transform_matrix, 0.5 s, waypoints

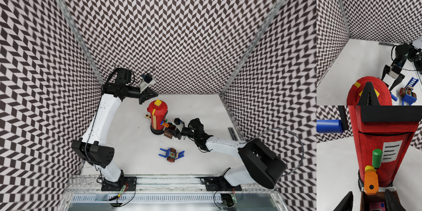R 303 -6 135, 44 85 -30, 89 -45 4, 48. L 366 82 381, 17 -92 -36, -98 -18 1, 0. Camera -44 66 797, 63 1 -78, 0 -100 -1
right matrix: 0.102 0.894 0.437 0.303 0.283 -0.447 0.848 -0.006 0.954 0.038 -0.299 0.135; gripper: 0.048
left matrix: 0.069 -0.984 0.166 0.366 -0.353 -0.180 -0.918 0.082 0.933 0.005 -0.360 0.381; gripper: 0.000

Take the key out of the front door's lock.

right matrix: 0.084 0.890 0.449 0.312 0.254 -0.455 0.854 0.007 0.964 0.042 -0.264 0.137
left matrix: 0.063 -0.983 0.170 0.366 -0.351 -0.181 -0.919 0.082 0.934 -0.002 -0.356 0.382
